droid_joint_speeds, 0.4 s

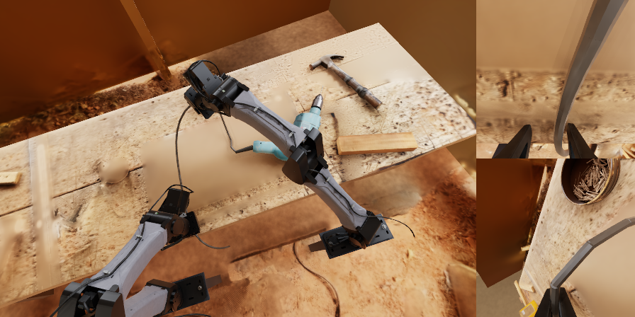R joints 34 146 154 -51 0 90, 541 61 200, 60 41 -69, -58 -38 -72, 7. L joints -28 80 35 -40 1 -33, 185 208 14, 6 -3 -100, 10 -99 4, 38. Camera 14 -2 855, 40 -2 -92, -29 -95 -10

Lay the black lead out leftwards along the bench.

[0.00, -0.02, -0.02, 0.01, 0.00, 0.00, 1.00, 0.00, -0.03, 0.03, -0.06, 0.00, 0.00, 0.64]
